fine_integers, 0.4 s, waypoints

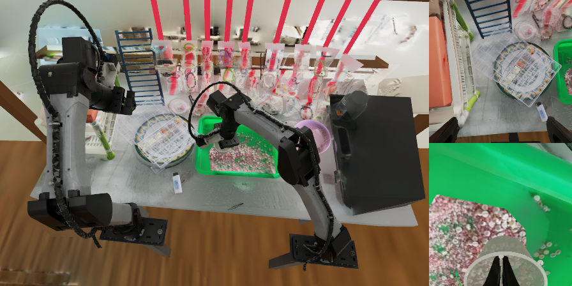R 328 48 32, -8 12 -99, 90 43 -2, 5. L 283 356 302, 46 0 -89, -2 -100 -2, 93. Camera -125 49 871, 48 3 -87, 10 -99 2
32847,4774,3206,-16112,-25380,-950,501,28266,35606,30195,-30426,397,-7408,9320

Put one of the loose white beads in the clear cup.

32954,4736,3403,-16171,-25392,-1064,2001,28263,35602,30198,-30427,400,-7410,9320
